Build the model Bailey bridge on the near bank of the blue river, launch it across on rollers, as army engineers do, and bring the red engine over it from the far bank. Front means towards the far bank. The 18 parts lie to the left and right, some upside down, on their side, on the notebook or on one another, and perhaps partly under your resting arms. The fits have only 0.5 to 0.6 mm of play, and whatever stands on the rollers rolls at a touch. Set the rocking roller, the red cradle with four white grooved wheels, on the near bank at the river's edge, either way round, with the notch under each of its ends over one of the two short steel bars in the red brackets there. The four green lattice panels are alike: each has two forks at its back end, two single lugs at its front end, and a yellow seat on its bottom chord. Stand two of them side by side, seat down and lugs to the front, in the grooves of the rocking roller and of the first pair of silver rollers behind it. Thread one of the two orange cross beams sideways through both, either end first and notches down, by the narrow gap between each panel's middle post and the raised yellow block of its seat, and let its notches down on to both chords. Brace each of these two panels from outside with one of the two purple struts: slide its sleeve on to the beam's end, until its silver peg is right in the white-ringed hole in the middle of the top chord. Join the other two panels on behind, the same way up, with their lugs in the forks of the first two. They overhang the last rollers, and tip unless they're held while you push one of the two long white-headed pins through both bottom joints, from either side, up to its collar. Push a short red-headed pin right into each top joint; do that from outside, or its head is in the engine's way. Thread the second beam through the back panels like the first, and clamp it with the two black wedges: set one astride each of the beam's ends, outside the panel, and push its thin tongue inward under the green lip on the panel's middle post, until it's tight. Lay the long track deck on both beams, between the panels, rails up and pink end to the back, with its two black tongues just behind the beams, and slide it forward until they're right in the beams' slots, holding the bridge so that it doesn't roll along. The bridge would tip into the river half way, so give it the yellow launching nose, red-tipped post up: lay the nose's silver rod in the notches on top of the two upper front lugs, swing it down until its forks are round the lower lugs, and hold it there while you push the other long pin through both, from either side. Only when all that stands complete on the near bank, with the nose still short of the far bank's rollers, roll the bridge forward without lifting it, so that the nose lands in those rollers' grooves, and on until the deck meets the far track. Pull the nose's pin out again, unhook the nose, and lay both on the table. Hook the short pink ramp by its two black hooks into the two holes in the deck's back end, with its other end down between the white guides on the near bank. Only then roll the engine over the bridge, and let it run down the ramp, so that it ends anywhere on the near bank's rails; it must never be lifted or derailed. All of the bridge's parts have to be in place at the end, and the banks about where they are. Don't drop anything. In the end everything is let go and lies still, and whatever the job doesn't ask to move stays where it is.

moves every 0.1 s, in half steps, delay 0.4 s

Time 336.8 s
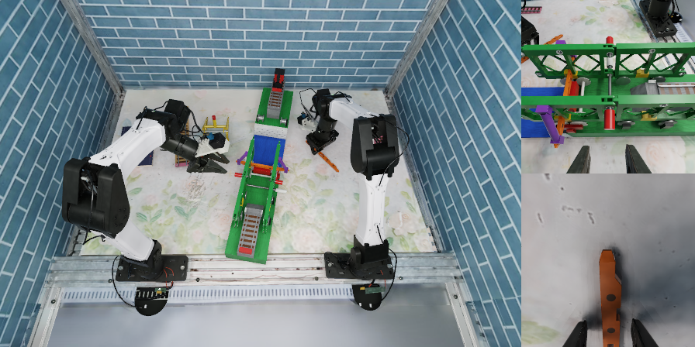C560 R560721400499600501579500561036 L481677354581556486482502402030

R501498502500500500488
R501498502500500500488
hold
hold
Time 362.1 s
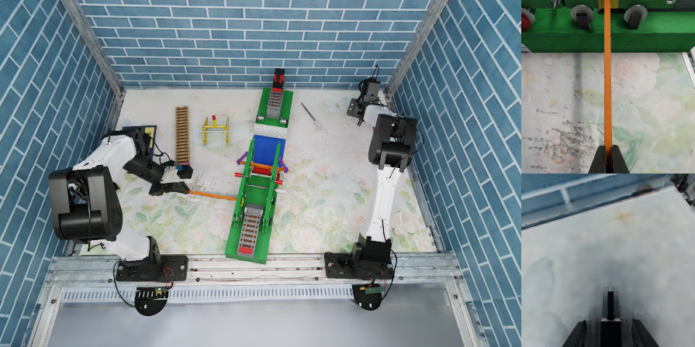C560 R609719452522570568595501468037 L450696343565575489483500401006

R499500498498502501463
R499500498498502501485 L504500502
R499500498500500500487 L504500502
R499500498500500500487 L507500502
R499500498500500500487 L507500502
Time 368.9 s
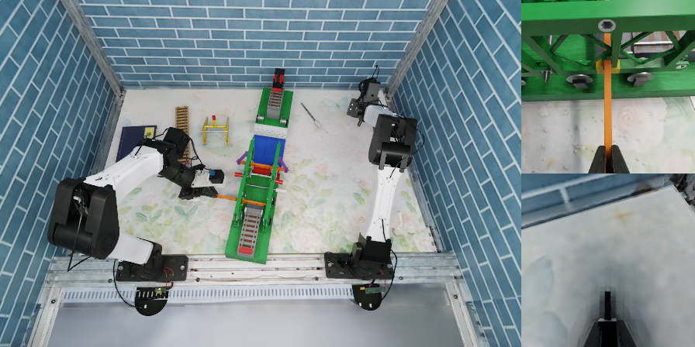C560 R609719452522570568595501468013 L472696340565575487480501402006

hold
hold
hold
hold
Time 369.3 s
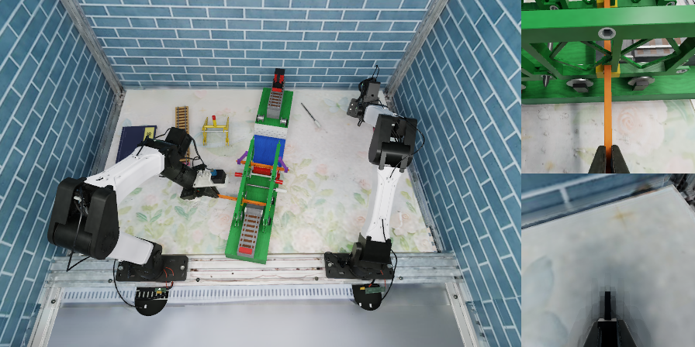C560 R609719452522570568595501468013 L473696340565575487480501402006

hold
hold
hold
L500500500
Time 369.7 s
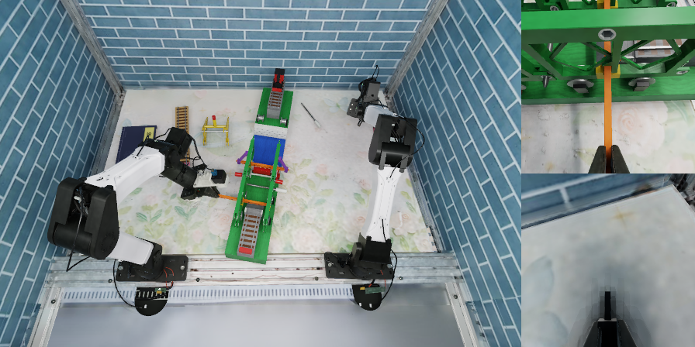C560 R609719452522570568595501468013 L473696340565575487480501402006

L504500502
L508500501
L513500499
L514500501
L514500501
L516502500500498503496
L517502501
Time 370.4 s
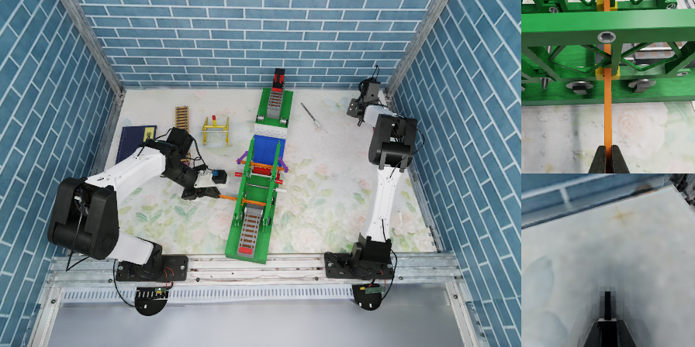C560 R609719452522570568595501468013 L474696340565575487480500402006

L518502500
L518502500503496503496
L518502500503494503496
L517502501503494503496
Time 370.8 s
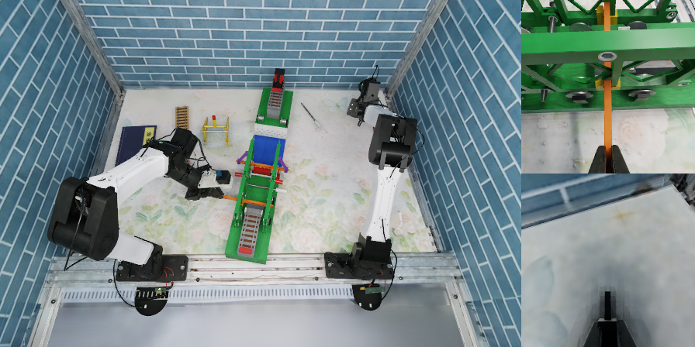C560 R609719452522570568595501468013 L477696339566574486480500402006

L511500504505494503496
L510498505505494503496
L510500505505494503496
L508498506505496503496
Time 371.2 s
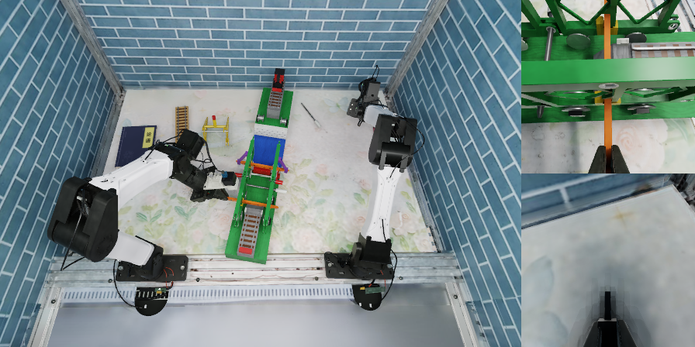C560 R609719452522570568595501468013 L481696338566574486480499402006

L505500506504496505496
L504500507504498505496
L502502506505498503496
L502500506505498503496
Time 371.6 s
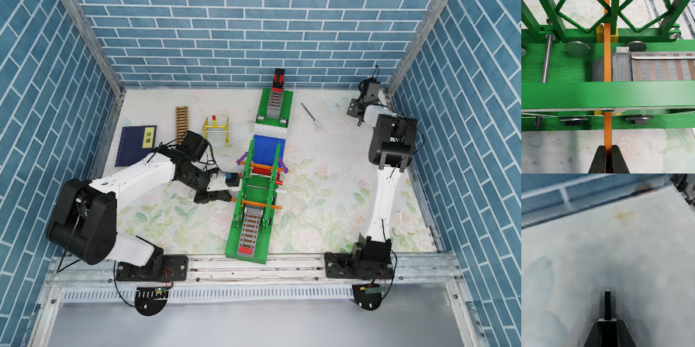C560 R609719452522570568595501468013 L483696337566574486481498402006

L500500506505498503496
L498500507505498503496
L497500508505498503496
L497500508505498503496
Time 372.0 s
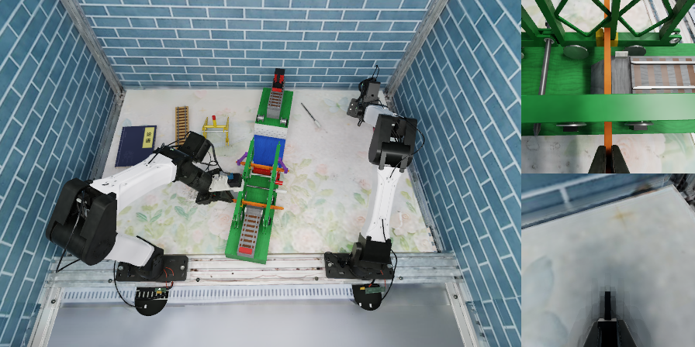C560 R609719452522570568595501468013 L484696336566574486482498402006

L497500508505498503495
L498500507505500503496
L498500507
L498500504
L500498506
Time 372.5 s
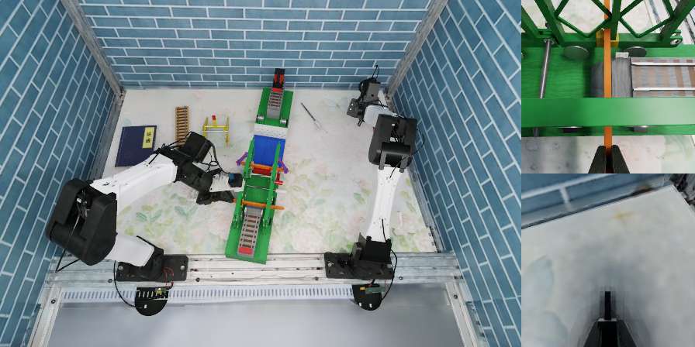C560 R609719452522570568595501468013 L485696336566574486482497402006

L500498503
hold
hold
hold
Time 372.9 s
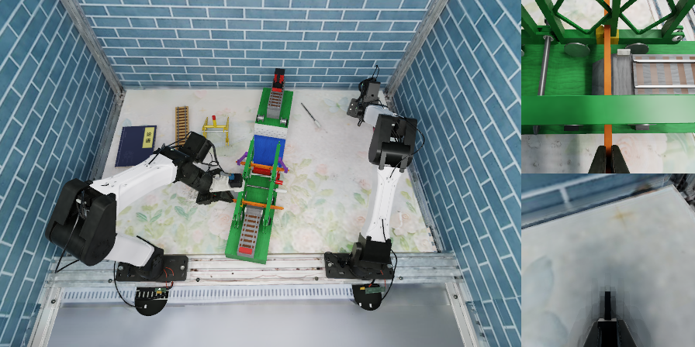C560 R609719452522570568595501468013 L484697337565575487482498402006

hold
L501498504502500499496
L501498504503500497496
L501502504
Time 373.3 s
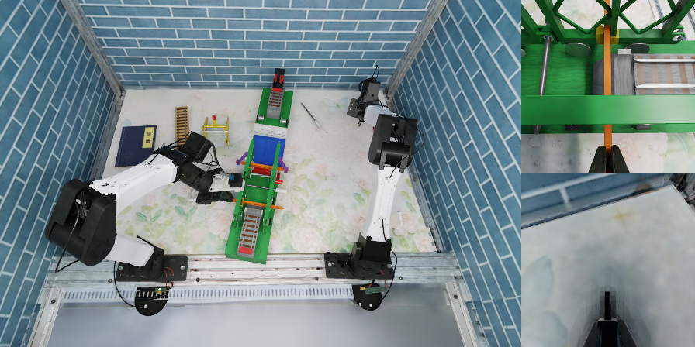C560 R609719452522570568595501468013 L484697337565575488482499402006

L498504501
L497504500502498499514
L497506497499500498510
L497506497499500498507
L499506496
L498506494
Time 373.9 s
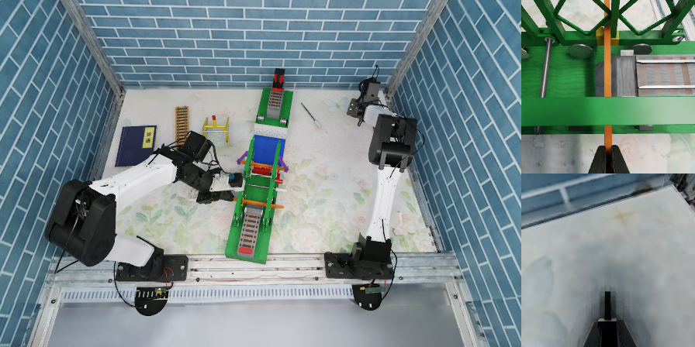C560 R609719452522570568595501468013 L484696337565575489482501402007

L498508494
L498506494
L499504496
hold
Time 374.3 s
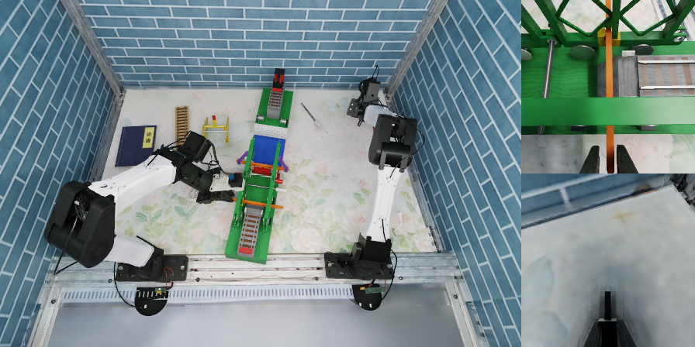C560 R609719452522570568595501468013 L485696338566575490482502402015

hold
hold
hold
R497492497497500500490 L499500498497500500504
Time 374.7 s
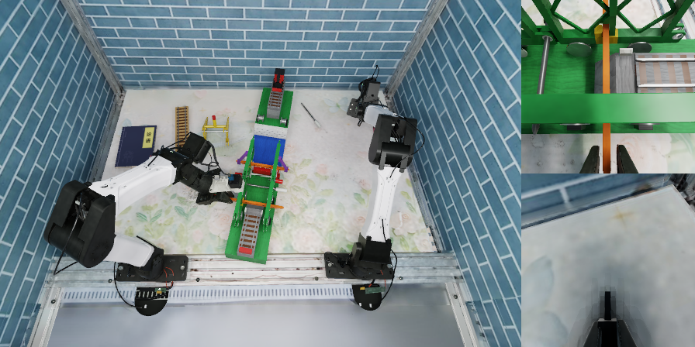C560 R609719452522570568595501468013 L484697337565575489483501402015

R495484491 L497500497
R494462484496496501490 L493496495
R494442481498494501490 L491492492496502501500
R487428476502484499490 L479478492
R477416477506472498490 L469464492494502502500
R468420464507462496490 L463448503500496503520
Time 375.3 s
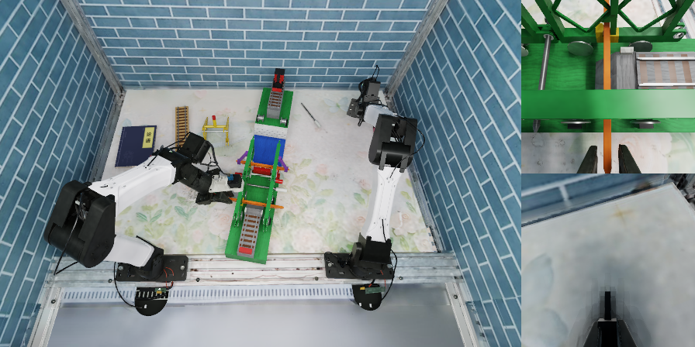C560 R609719450522571566595501468013 L484697337565575489483501401019

R464430452506456495490 L460440509503490503520
R473448466506464495490 L470454502501490504511
R471456464506464495490 L469468501498484507500
R466462458506462495490 L467480502498480510500
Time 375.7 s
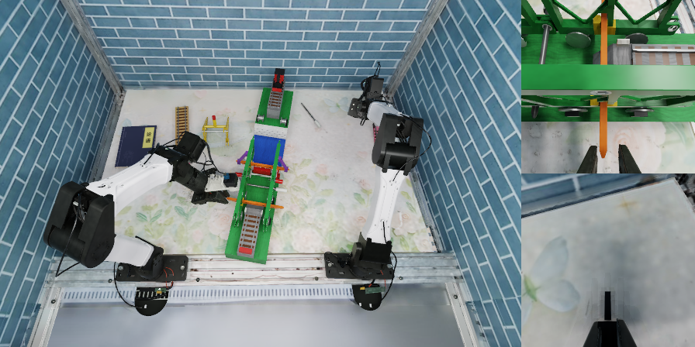C560 R605712445516575565597501474013 L480695337565575489484499401023

R461468441505462496490 L461484507499472511500
R457458442507460496490 L458488510501468513500
R454454444510460496490 L456498507499466514500
R453456443510460496490 L451506505495464515500
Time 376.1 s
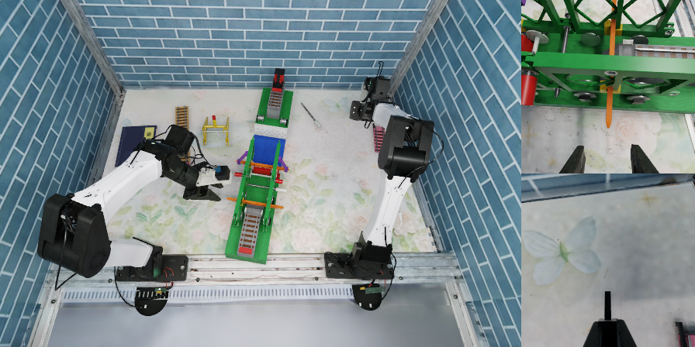C560 R600707436506576564599501490013 L476689339565575493490500401038

R463466461509468498490 L460510503493472514500
R462470459509468498490 L457508506495470512500
R459474453509468498490 L454510508495468512500
R452476436506464498490 L447510509498464513500
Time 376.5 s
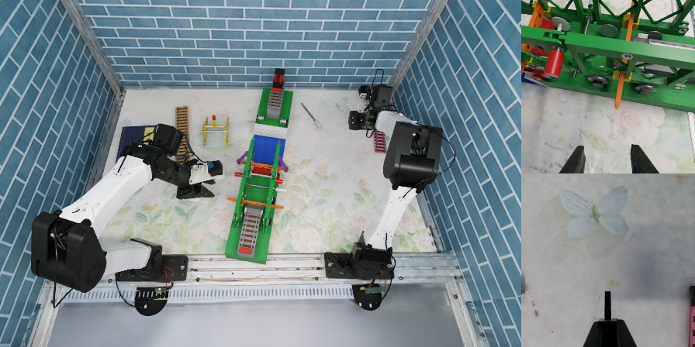C560 R594705423495578562600501506013 L470686340564577504503502400038

R462472459509470498490 L460508506498472513500
R460470460510470499490 L460508506498472510500
R458474452510468499490 L455508510498470510500
R451480434506464500490 L445510513499464511500
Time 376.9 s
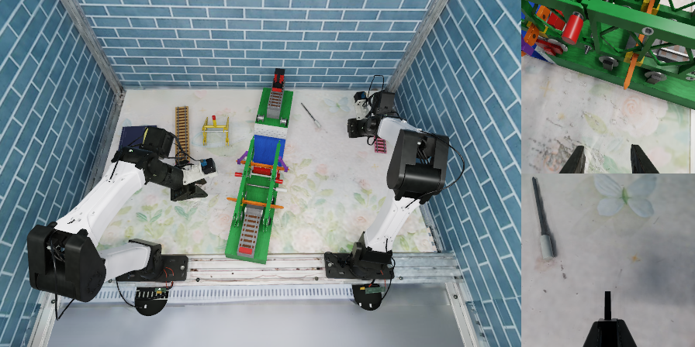C560 R589703413487579560598502519013 L465687341560579511517501402038

R459478456507470499490 L458508510499472511500
R455476457508470501490 L458508510498472510500
R450482448507468499490 L454510511499470508500
R442484431506464500490 L445510513501464510500
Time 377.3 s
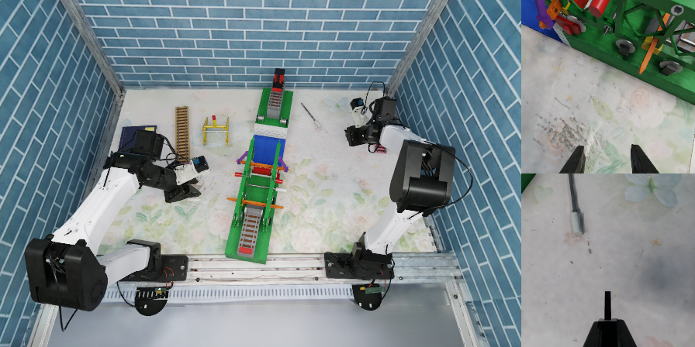C560 R584701403480579558595502530013 L459688342556580519531501405038

R454482453506470500490 L458508510501472510500
R454482453507468502490 L460506511501472510500
R453486446505466503490 L454508514499468508500
R444490427504464502490 L444512515501464507500
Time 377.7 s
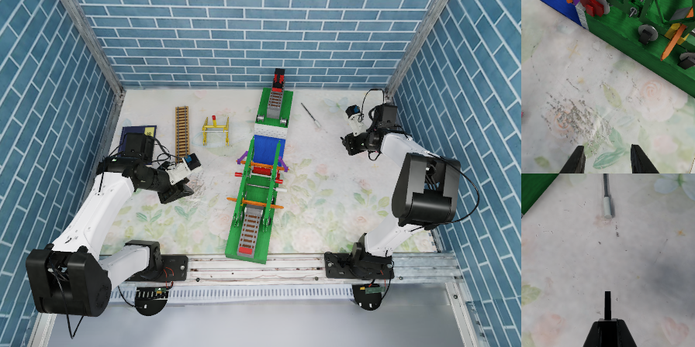C560 R579699394474579556591502541013 L453689343552582526543501410038

R454486447505470503490 L455508513501472507500
R451486447505470503490 L455506513502472509500
R450488443505468503490 L454506514502470509500
R441492427504464505490 L444508515502464509500
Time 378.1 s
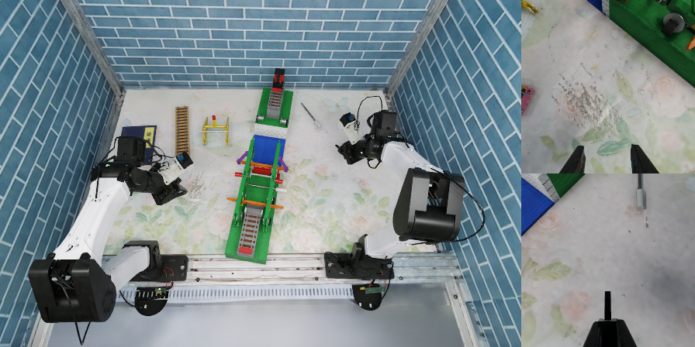C560 R573697384467579552586502551013 L447690344546583532555502417038

R454490447504470505490 L455508513502472509500
R454490447504470505490 L454508514504470507500
R451492441504468505490 L451508514504468507500
R441492424504464505490 L441508517504462507500
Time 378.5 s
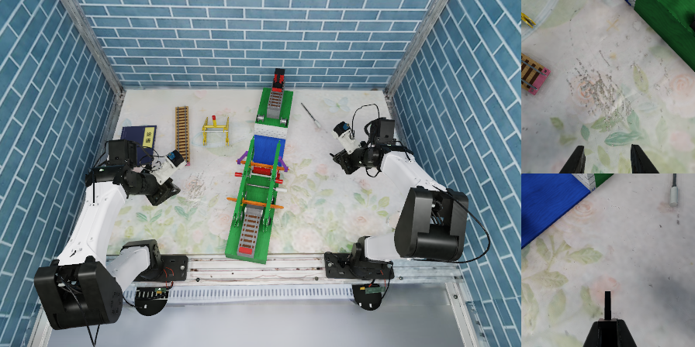C560 R567696375461578548579502561013 L441691345541583538566503425038

R454490444505472506490 L455504515504472507500
R454490444504470507490 L455504515504470507500
R452494439502470506490 L449506515504468507500
R441494424502464506490 L439508516505462506500
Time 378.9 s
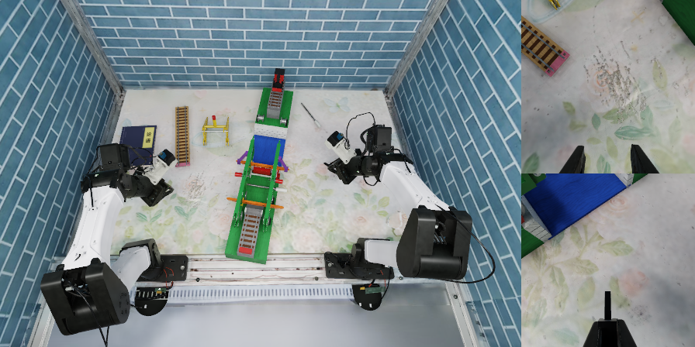C560 R561695365455578543571502570013 L435693346534583544576504435038

R439490418504462507490 L435508517505460506500
R440490419502462509490 L436506518507460508500
R442494421502464509490 L438504520507460508500
R437494422504462510490 L433506521508456506500
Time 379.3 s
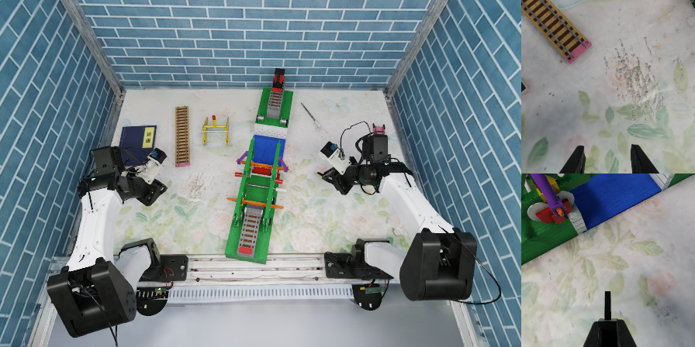C560 R555693356449577539562502578013 L429694347527583549584504446038

R434492425505460512490 L425506520508452506500
R447492443504468510490 L434504518508458506500
R449494451504470510490 L431504521509456508500
R451496456501468510490 L426508522511452506500
